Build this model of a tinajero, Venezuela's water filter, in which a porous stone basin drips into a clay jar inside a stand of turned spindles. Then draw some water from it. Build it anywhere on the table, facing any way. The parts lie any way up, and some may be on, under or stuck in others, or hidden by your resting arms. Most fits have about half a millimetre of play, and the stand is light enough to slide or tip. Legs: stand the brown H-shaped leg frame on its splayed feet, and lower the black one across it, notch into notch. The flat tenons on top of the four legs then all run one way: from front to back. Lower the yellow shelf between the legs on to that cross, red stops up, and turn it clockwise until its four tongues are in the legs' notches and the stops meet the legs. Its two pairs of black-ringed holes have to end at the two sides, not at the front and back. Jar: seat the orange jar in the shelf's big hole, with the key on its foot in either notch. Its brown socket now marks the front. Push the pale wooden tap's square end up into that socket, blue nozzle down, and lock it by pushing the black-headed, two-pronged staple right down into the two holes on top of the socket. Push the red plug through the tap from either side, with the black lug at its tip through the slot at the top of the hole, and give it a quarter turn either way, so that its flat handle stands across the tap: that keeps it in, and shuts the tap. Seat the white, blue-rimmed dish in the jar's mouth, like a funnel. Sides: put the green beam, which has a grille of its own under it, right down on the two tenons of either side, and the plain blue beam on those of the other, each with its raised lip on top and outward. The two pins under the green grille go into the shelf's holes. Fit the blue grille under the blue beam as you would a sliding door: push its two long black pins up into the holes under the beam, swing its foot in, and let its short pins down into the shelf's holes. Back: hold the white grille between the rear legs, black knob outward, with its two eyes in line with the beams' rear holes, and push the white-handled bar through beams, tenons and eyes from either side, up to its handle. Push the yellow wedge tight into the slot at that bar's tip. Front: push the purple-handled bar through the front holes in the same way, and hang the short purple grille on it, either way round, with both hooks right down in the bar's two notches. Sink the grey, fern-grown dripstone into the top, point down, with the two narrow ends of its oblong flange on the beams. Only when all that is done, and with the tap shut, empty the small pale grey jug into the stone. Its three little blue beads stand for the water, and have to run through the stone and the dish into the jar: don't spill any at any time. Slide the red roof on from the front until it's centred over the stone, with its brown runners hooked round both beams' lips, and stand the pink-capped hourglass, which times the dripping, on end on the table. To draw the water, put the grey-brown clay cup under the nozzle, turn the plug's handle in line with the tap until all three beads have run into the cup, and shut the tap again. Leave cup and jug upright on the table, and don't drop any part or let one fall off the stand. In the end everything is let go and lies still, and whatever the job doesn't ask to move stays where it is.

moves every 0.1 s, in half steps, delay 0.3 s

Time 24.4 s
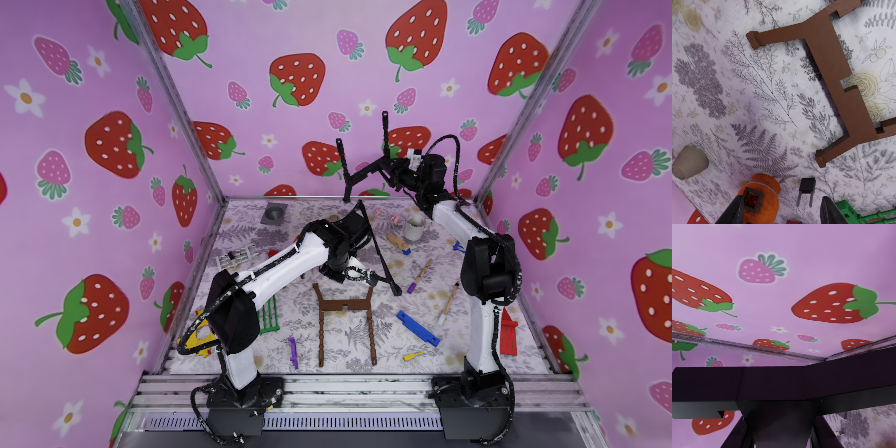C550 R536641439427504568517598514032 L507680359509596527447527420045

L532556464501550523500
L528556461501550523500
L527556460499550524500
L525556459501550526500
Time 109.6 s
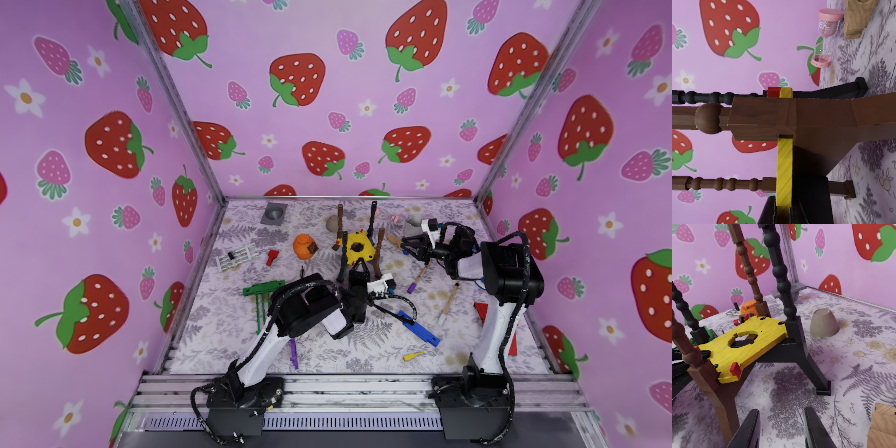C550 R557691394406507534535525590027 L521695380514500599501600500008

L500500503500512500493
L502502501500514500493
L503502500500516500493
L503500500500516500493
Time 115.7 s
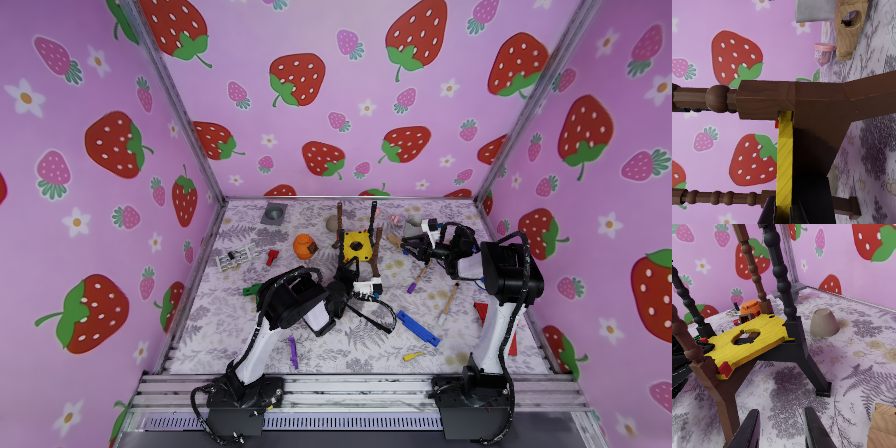C550 R557691394406507534535525590027 L518695381538499593501600500008

L496500502501508498493
L496500502501508498493
L496500502500508500493
hold
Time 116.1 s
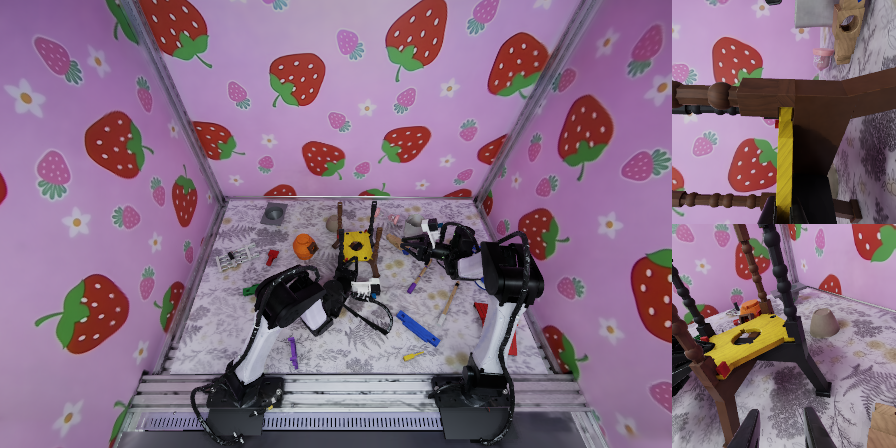C550 R557691394406507534535525590027 L517695382542499591501600500008

hold
hold
hold
hold
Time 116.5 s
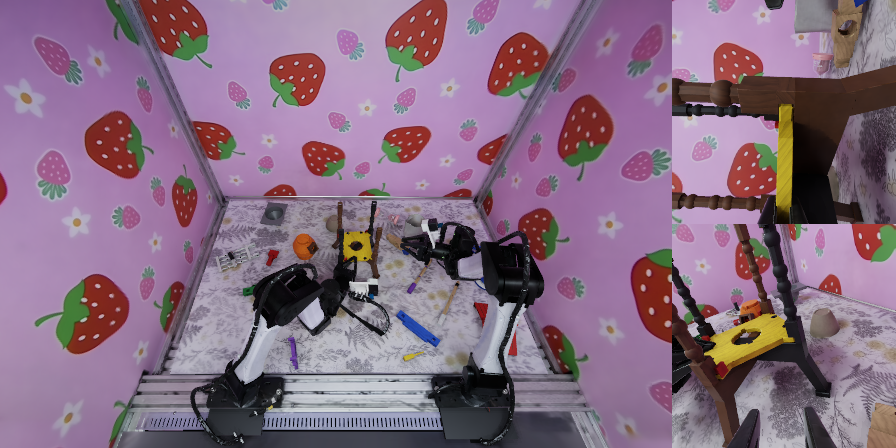C550 R557691394406507534535525590027 L517695382544500590501600500008

hold
L500500500500502500493
L498500499
L497500500500504500493
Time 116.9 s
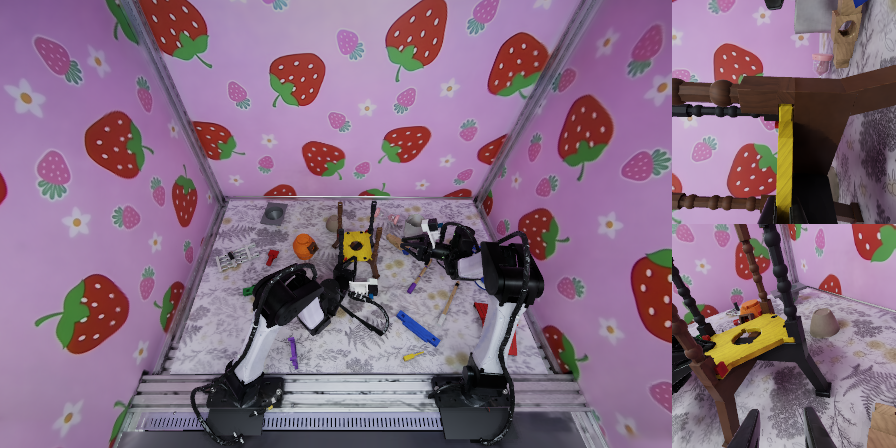C550 R557691394406507534535525590027 L517695382545500589501600500008

hold
L500500500500506500493
hold
L500500500
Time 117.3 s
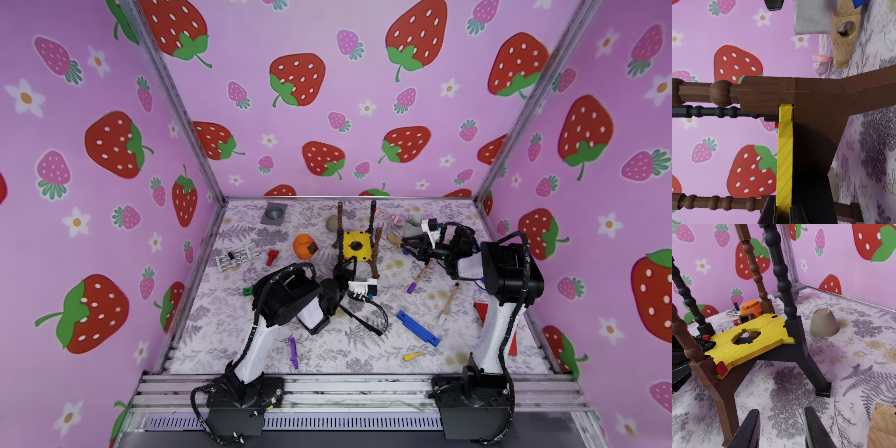C550 R557691394406507534535525590027 L516695382546500589501600500008

hold
hold
hold
hold
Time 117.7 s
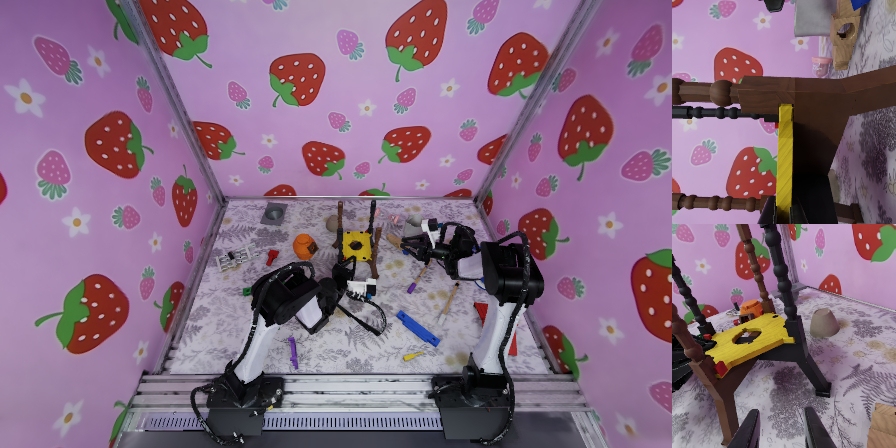C550 R557691394406507534535525590027 L516695382547500588501600500008

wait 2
L500500500500500500519
L500500500500500500519
L500500500500500500515
L504486501
L504484501507500498500
L504484501507500498500
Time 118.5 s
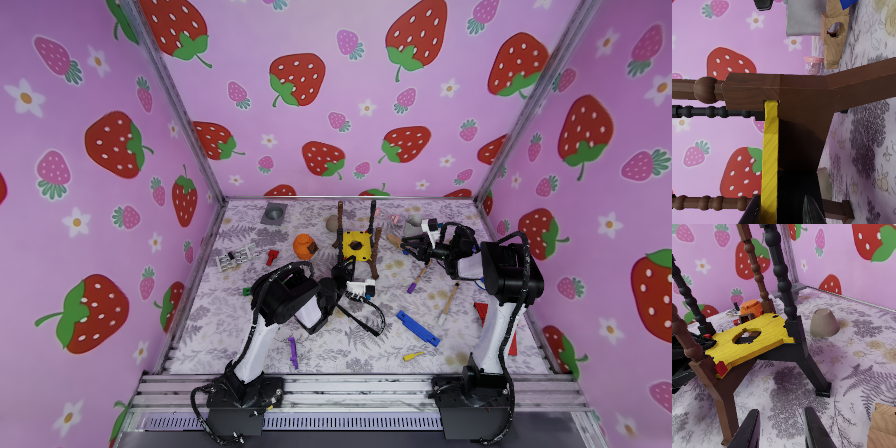C550 R557691394406507534535525590027 L516697382548503588499600497025

L504484501507500498500
L504484501507500498500
L503486502507498498500
L500488503
L500490503
L499494502
L499496502
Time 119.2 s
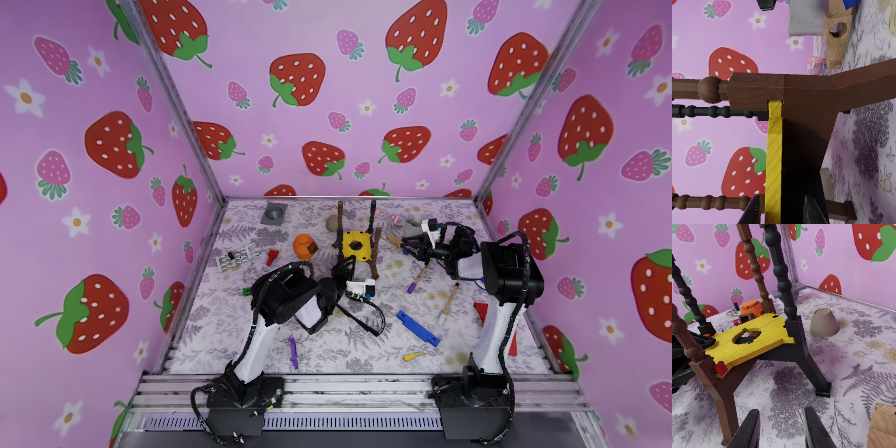C550 R557691394406507534535525590027 L516696382548501588500600499025

hold
hold
hold
L497500490494502501500
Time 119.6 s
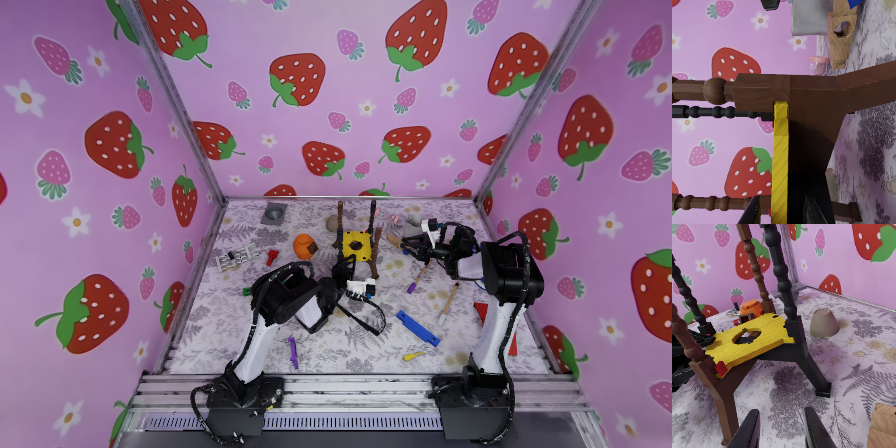C550 R557691394406507534535525590027 L516695382547500588500600500025

L497500480489502504500
L492502474481502509500
L489502467476502512500
L488510469472502514500
L485524469467500518500
L485524469467500518500
L484524468467500518500
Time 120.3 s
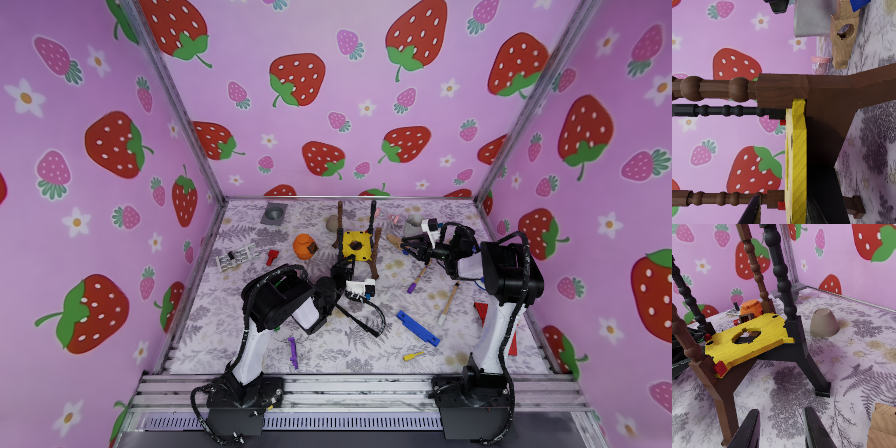C550 R557691394406507534535525590027 L515693379548506588497600495025

L480522463468500516534
L476528458467500518534
L464524441467498518518
L456514428471498516500
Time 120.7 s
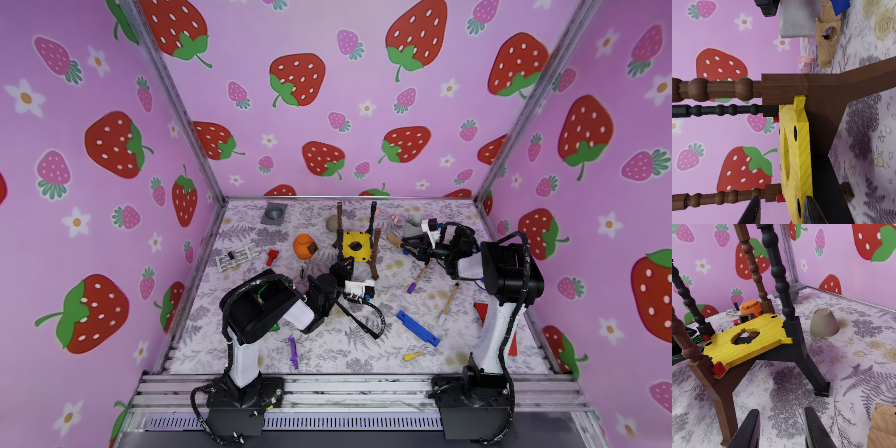C550 R557691394406507534535525590027 L514690377547515587494599486041

L455512432476498512500
L445506440467490508500
L433504443457482508500
L430502461448476504500
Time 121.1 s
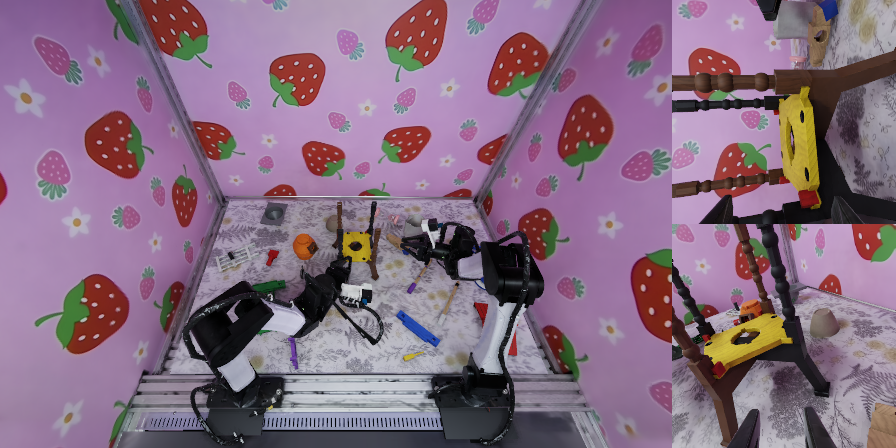C550 R557691394406507534535525590027 L510685368547521586492598480058

L433506480443470500500
L444518501438468499500
L445524504436466500500
L444520501438466497500
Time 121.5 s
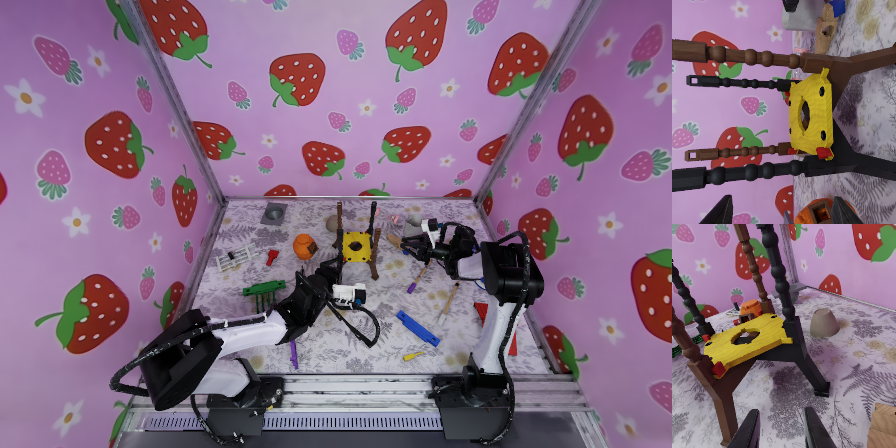C550 R557691394406507534535525590027 L503675364542529586500595468058

L446512500442466492500
L448512496444464488500
L451514496445464487500
L455520494445464487500
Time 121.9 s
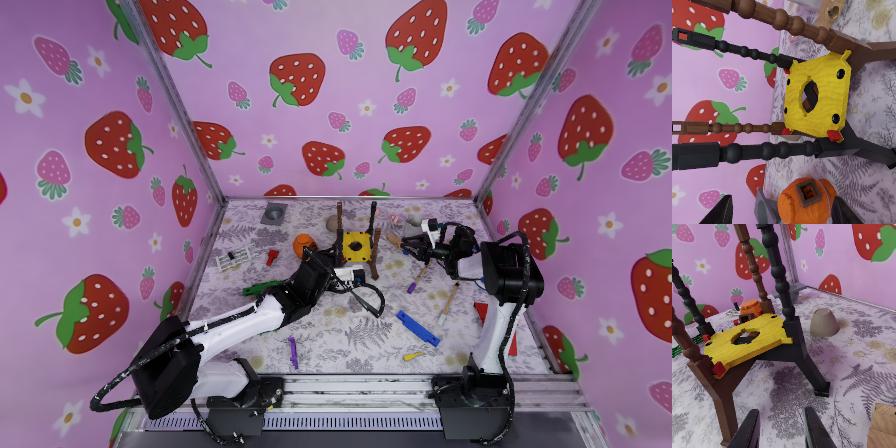C550 R557691394406507534535525590027 L499671369531545584513585449058

L455522494445464487500
L456520492446462485500
L457518491449462485500
L457518488450460483500
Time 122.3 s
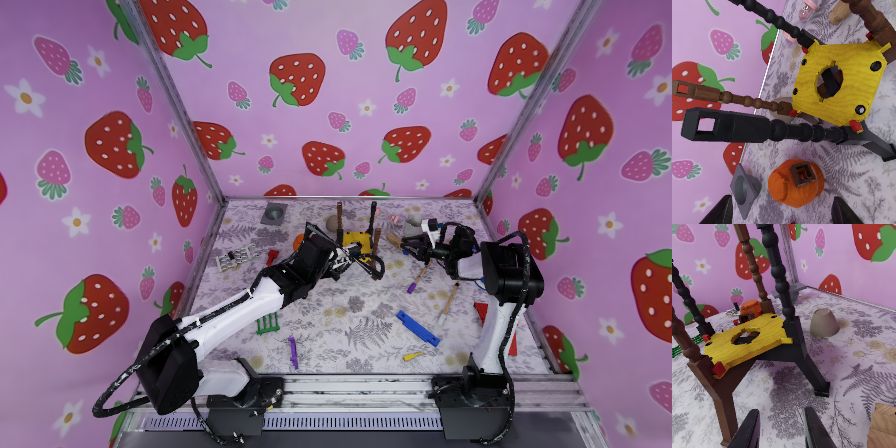C550 R557691394406507534535525590027 L495666373522557579532573439058

L458518486451460482500
L458520486453458483500
L459520485453458483500
L459522485454458481500
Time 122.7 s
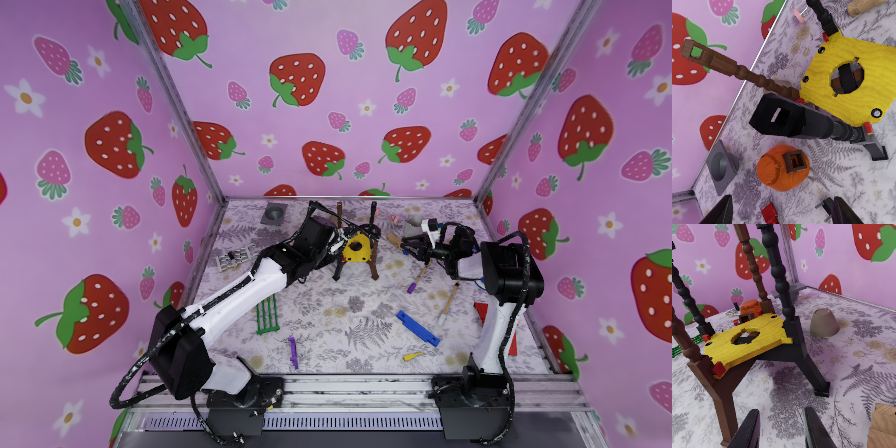C550 R557691394406507534535525590027 L491663377516566573552558437058

L460522483454456481500
L460524483456456482500
L464524481456456482500
L464526481456454482500
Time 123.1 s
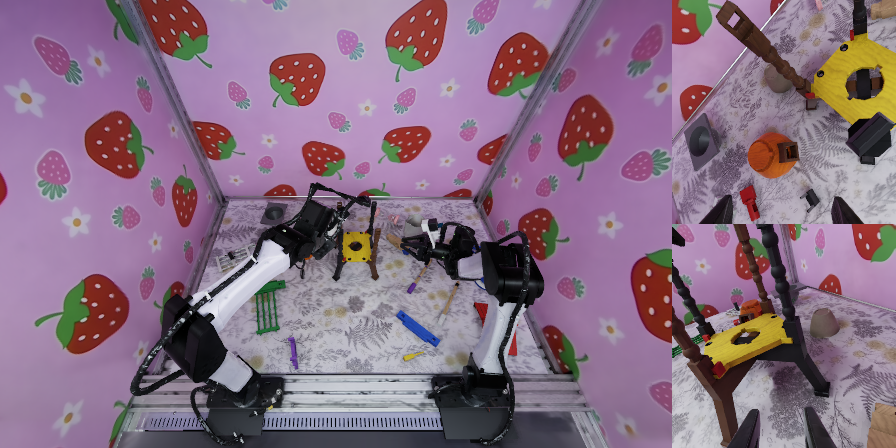C550 R557691394406507534535525590027 L488662381511574566571541442058

L464526478456452482500
L464528478457452484500
L465530477457452484500
L465532477459452485500
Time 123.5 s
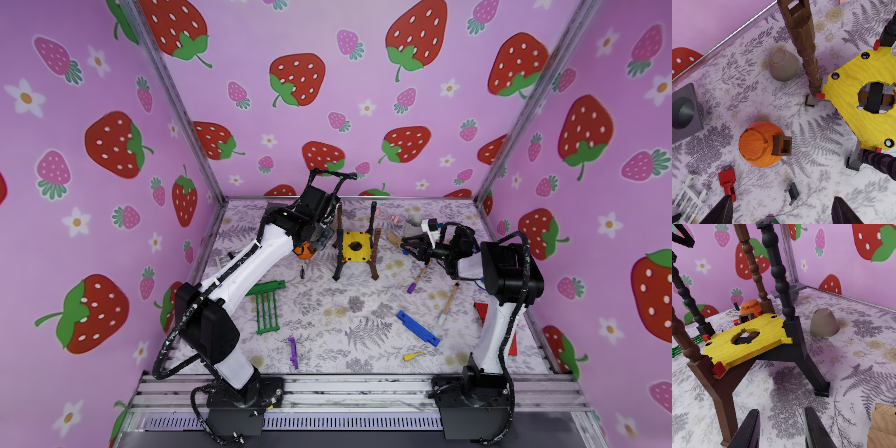C550 R557691394406507534535525590027 L486662385508581559586525455058

L467532478459450485500
L468534476459450485500
L469534475459450485500
L469538475461450486500
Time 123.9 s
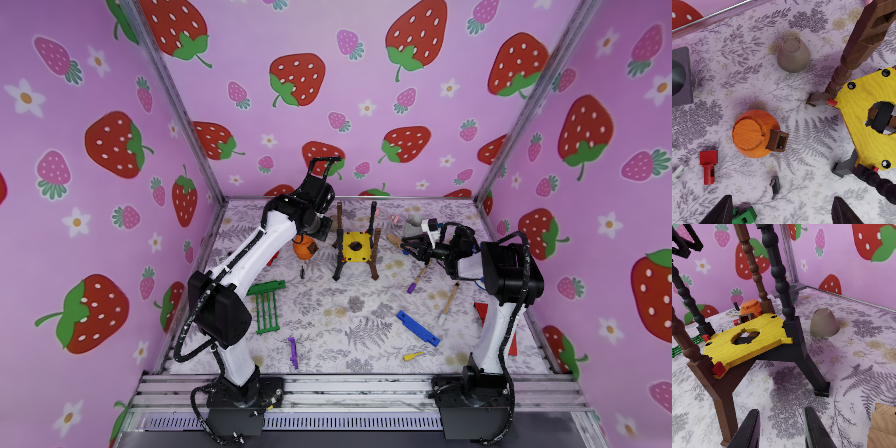C550 R557691394406507534535525590027 L484663389505586551596510473058

L470538473459448488500
L470540473459448488500
L471540471459448488500
L470544470458446489500
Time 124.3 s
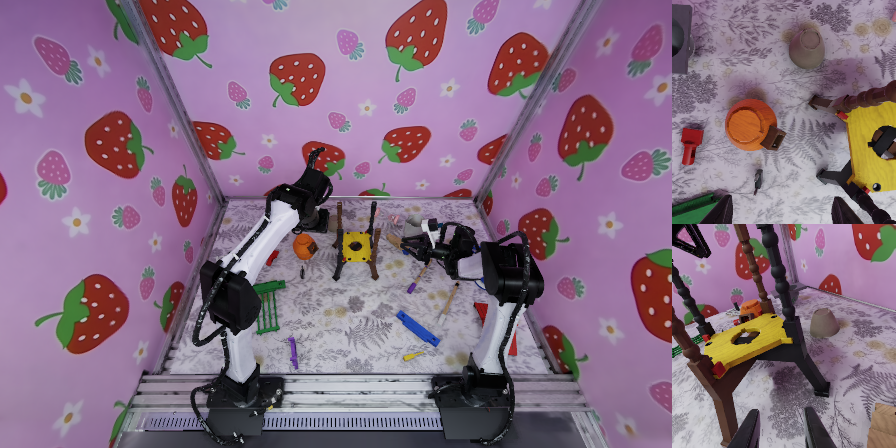C550 R557691394406507534535525590027 L483666392504590543600498495058

L473544470460446490500
L475548469459446492500
L475550467459446492500
L475552467459446492500
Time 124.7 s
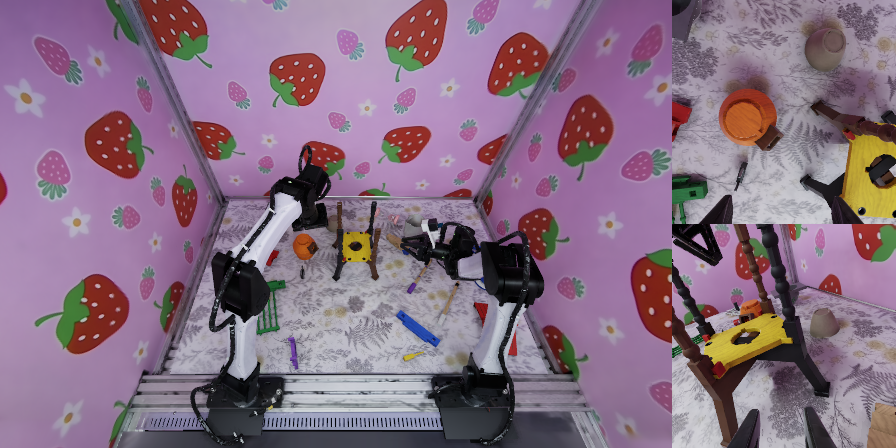C550 R557691394406507534535525590027 L481670396503594535597490520058

L474552464458444494500
L477554463459444495500
L480556463458444496500
L481560459457446498500
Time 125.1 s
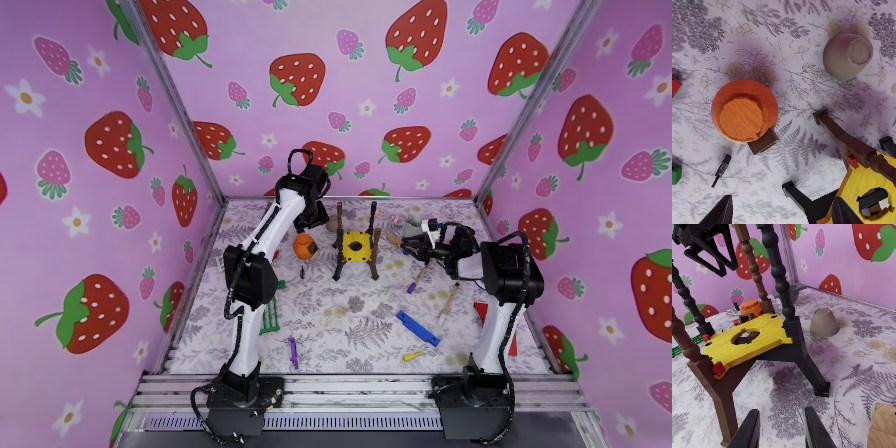C550 R557691394406507534535525590027 L481676399502596526589486544058

L479556457458450499500
L478546452462458502500
L478536449465464504500
L480528450468470503500
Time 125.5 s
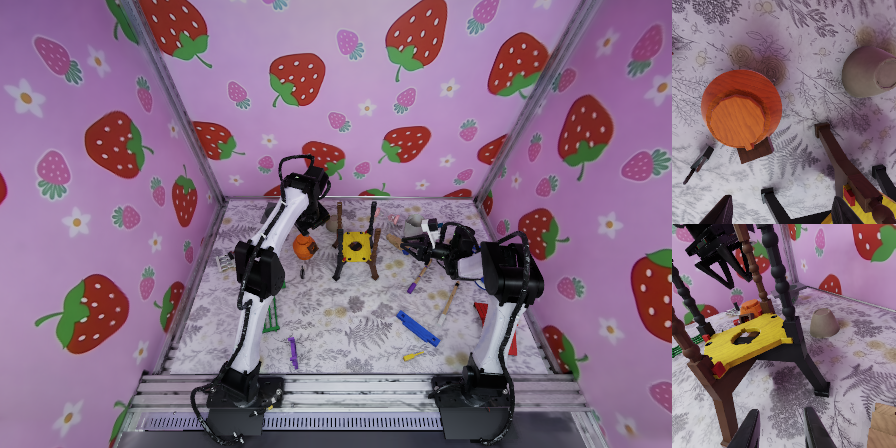C550 R557691394406507534535525590027 L482684402503598519574486565058

L481526451469474505500
L480528450469478505500
L480530450468480506500
L480528450468480506500
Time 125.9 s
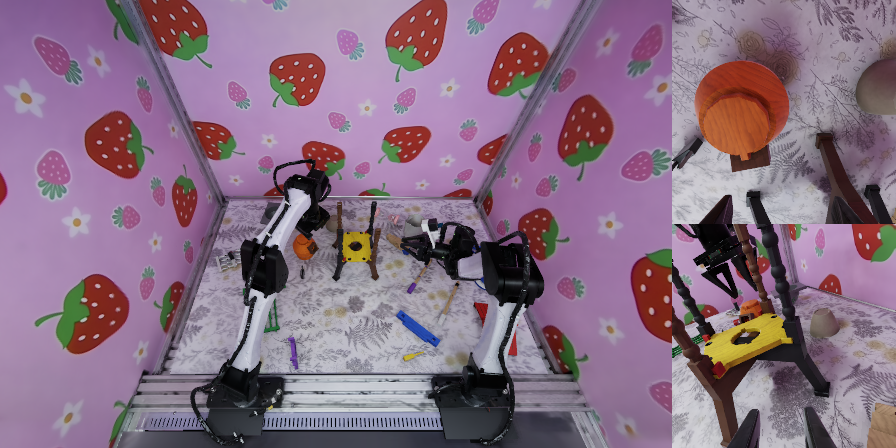C550 R557691394406507534535525590027 L482688402503599515564487576058

L480528450470482507500
L479522447470486507500
L478514446472490507500
L478512446472492507500
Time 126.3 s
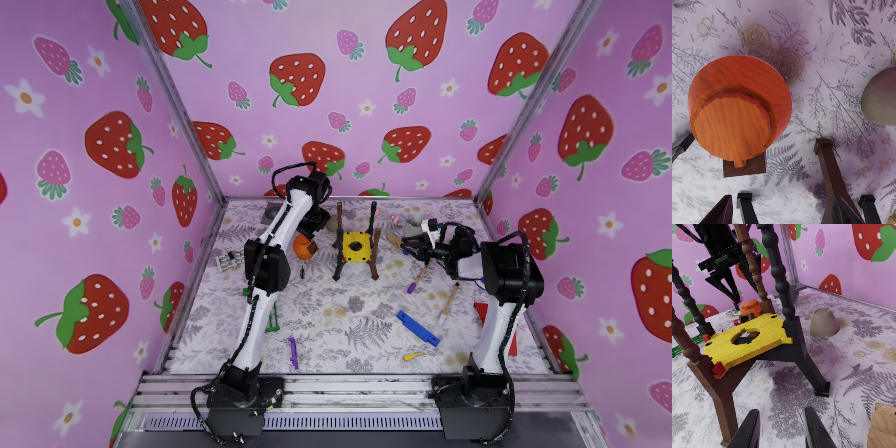C550 R557691394406507534535525590027 L483691403503599512558489580058

L478510446474494508500
L478512446474496508500
L478510446474496508500
L478510449474496508500
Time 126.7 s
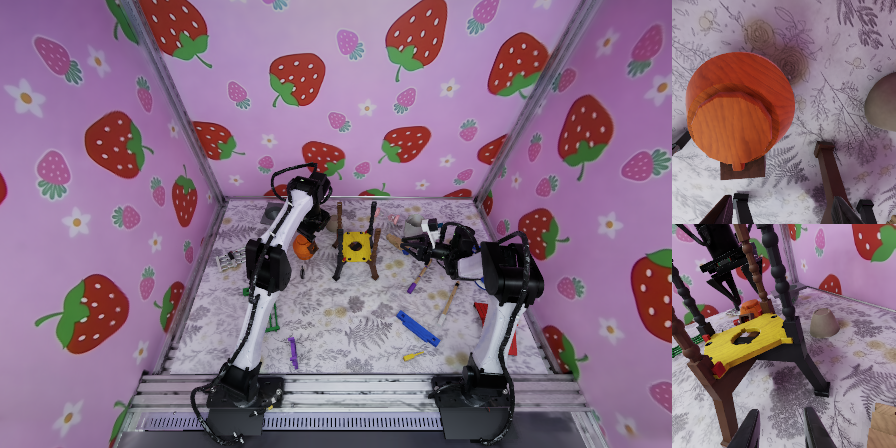C550 R557691394406507534535525590027 L483692403503599511556489582058

L480508453477498508500
L483506463481498506500
L490504473486500505500
L494504481490500503500
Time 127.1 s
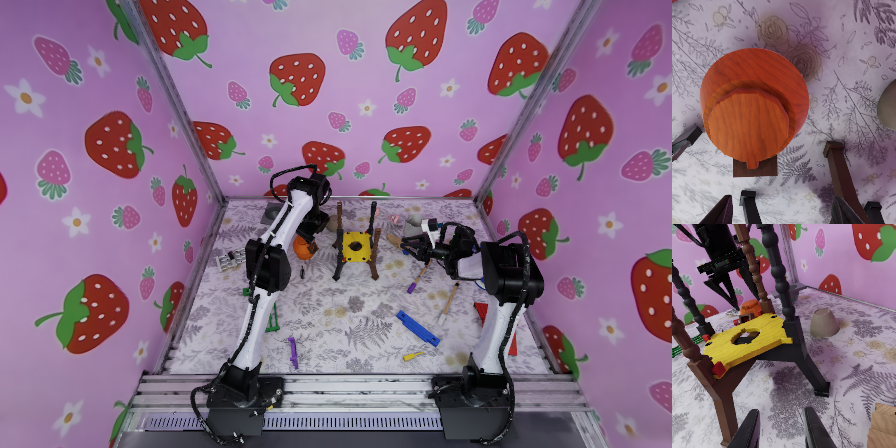C550 R557691394406507534535525590027 L481692400501600506555495583058

L497502490
L499498494
L500496497
L498496496
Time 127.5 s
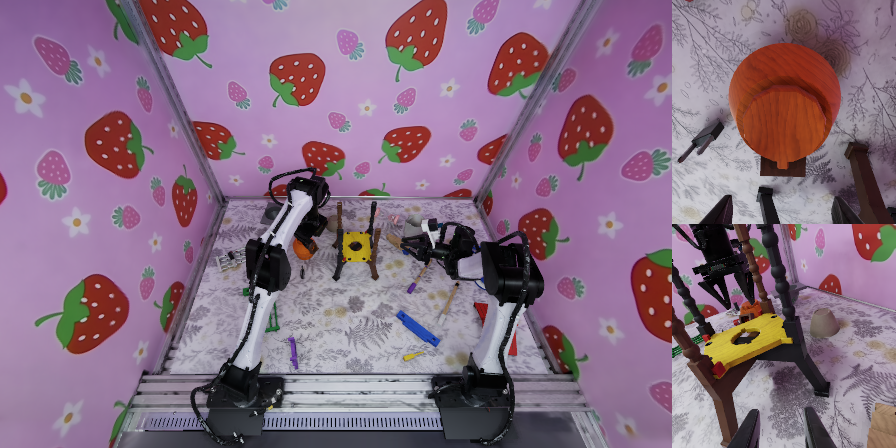C550 R557691394406507534535525590027 L480693397499600500555500584058

L498498496
L499500494
L498500493
L498500493
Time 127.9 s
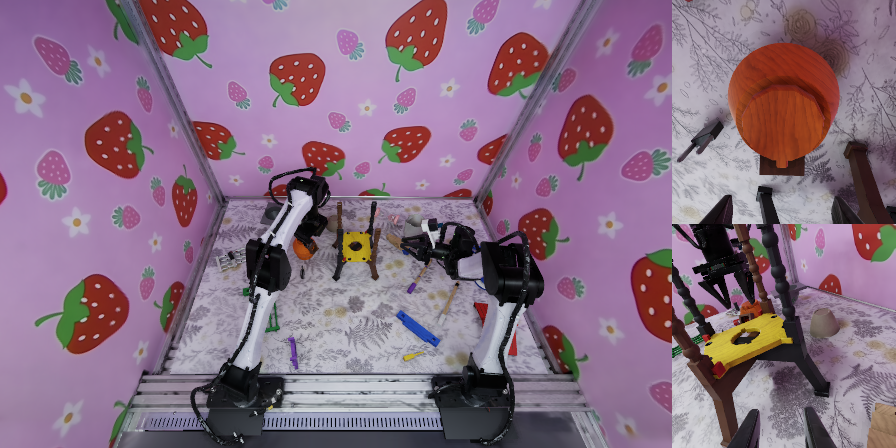C550 R557691394406507534535525590027 L480693397499600501555500584058

L498500493
L498500493
L498500493
L498512496
L497524498
L497534498498500499500
L501532508505500496500
L505508526516500492500
L510496537522500491500
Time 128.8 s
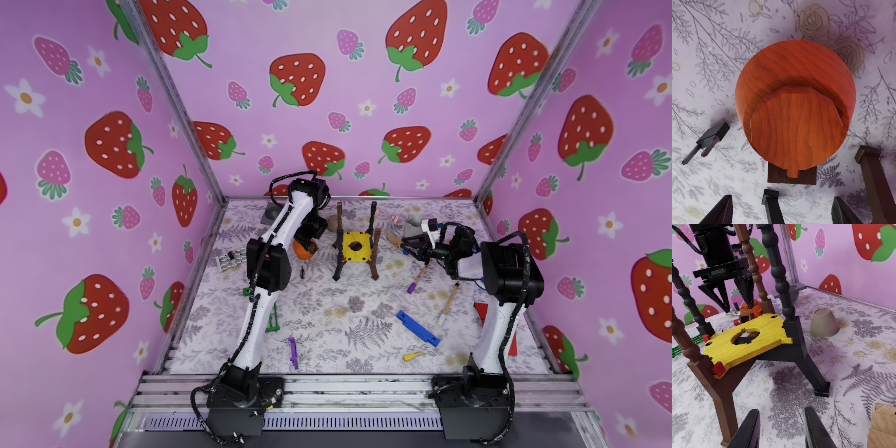C550 R557691394406507534535525590027 L479698393497600493555508583059

L512484544527500490500
L514486542527500490500
L512484541526502492500
L512486541526502492500
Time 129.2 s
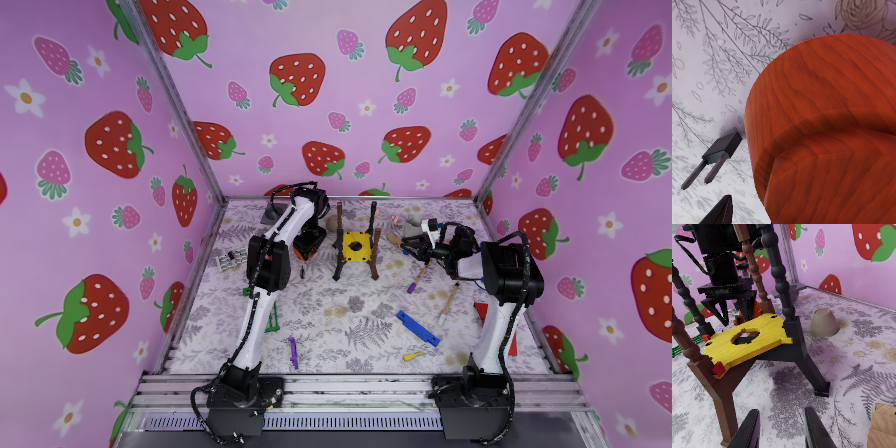C550 R557691394406507534535525590027 L478704391496599488554512583059

L509488542525502493500
L509490539525500493500
L508490540524500495500
L508486540524500495500
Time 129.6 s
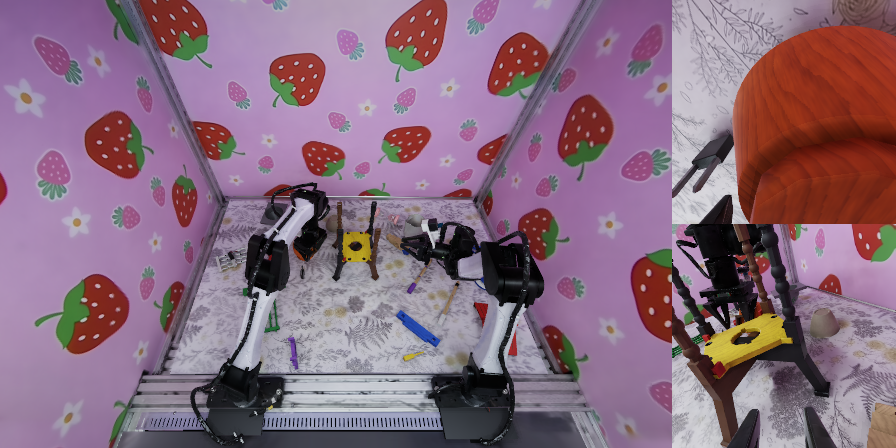C550 R557691394406507534535525590027 L479706391498599489554511583059

L506480542525500496500
L505480541524500495500
L504478538522500497500
L504476538522500497500
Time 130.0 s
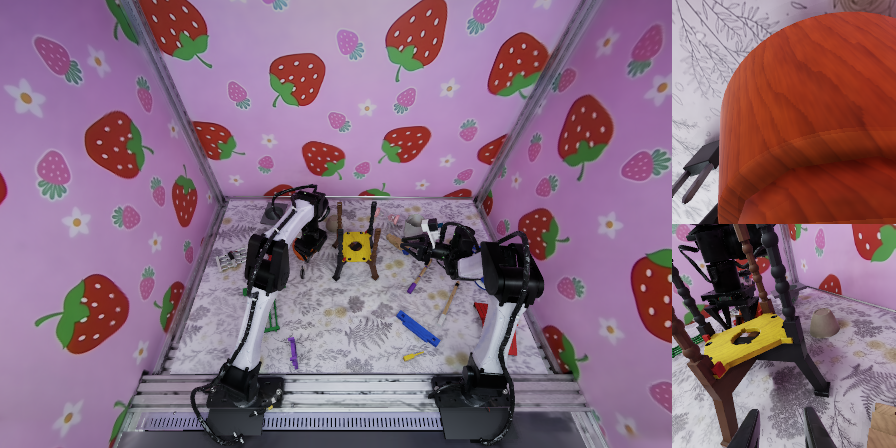C550 R557691394406507534535525590027 L479708392498599489554510583059

L504476538522500497500
L504478535522500497500
L503480530518500496500
L505486521512500497500
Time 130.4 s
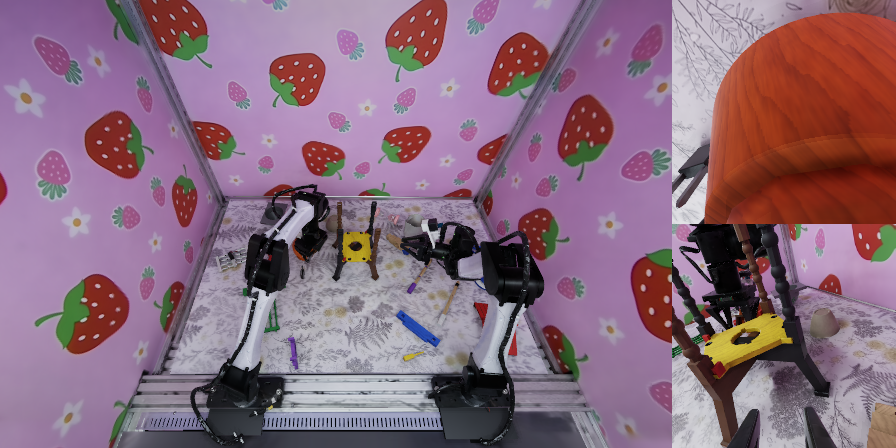C550 R557691394406507534535525590027 L479708393499600491555508583059

L505496514507502498500
L504504505
L504504501
L502504497
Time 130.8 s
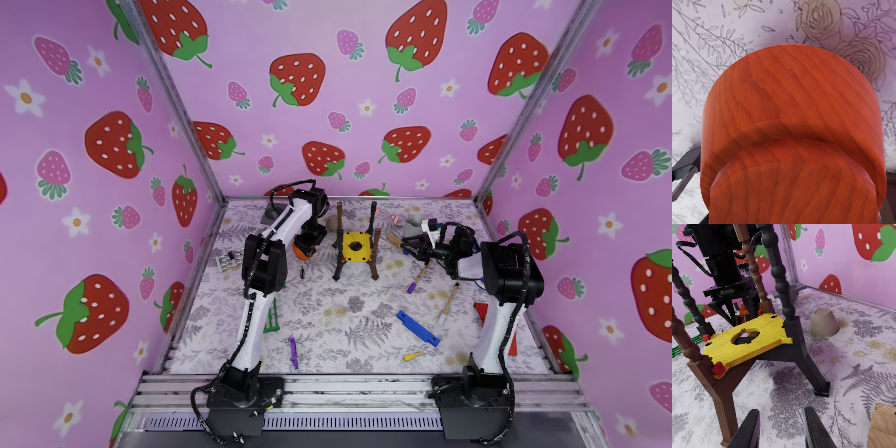C550 R557691394406507534535525590027 L479705396500600499554501584059

L501504496
L501504496
L501504496
L501504496
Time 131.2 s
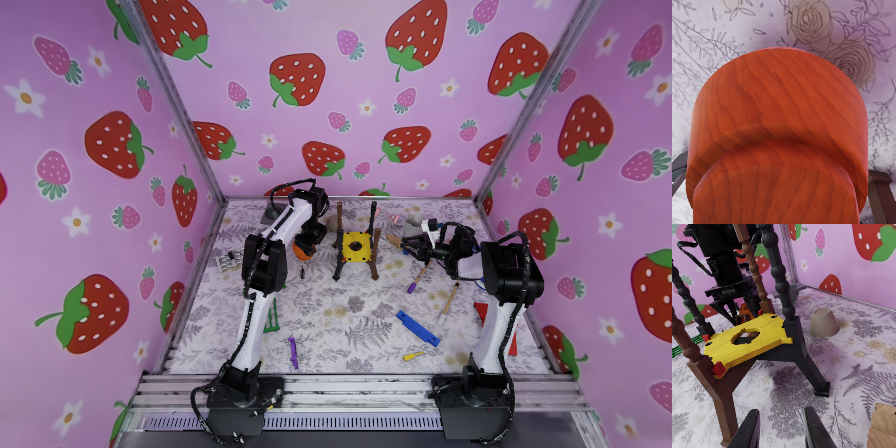C550 R557691394406507534535525590027 L479705397500600500555500584059

L501504496
L501502496
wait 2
L500502497497498500460
L500502497497498500460
L500502500500498500460
L500504500499498502469
L499502502499498502469
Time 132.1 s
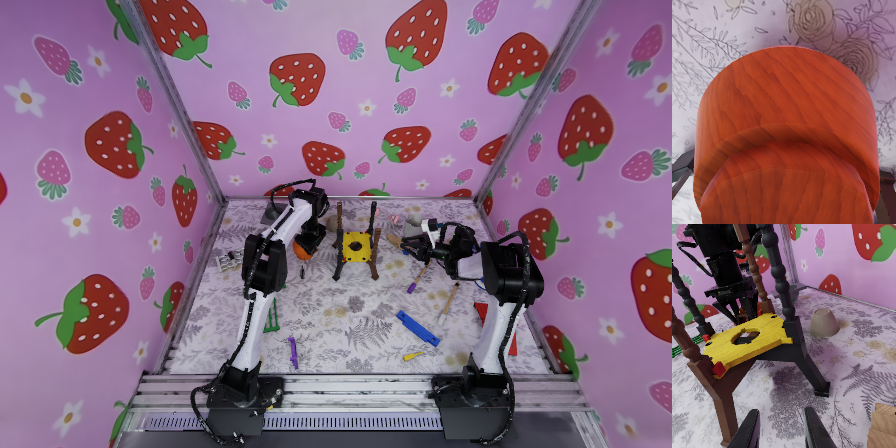C550 R557691394406507534535525590027 L480705396501600500555500583032

L499502502499498502469
hold
hold
L500504503
